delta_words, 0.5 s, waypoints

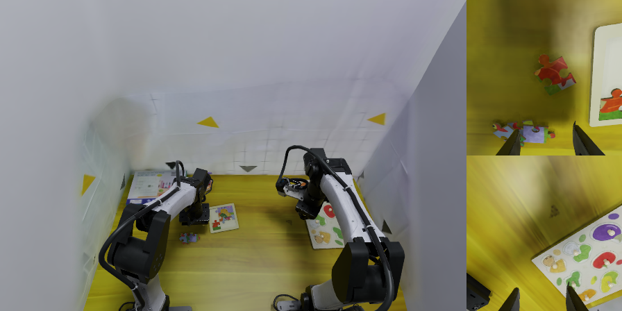R 247 739 355, 0 100 2, 53 -2 85, 37. L -121 861 364, -1 100 -1, 100 1 8, 43. Camera 903, 1 78 62, 100 -2 0

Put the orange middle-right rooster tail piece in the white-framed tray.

R right 0 open 1 L left 2 down 7 away 41 tipaway 1 ccw 26 tipright 1 open 1
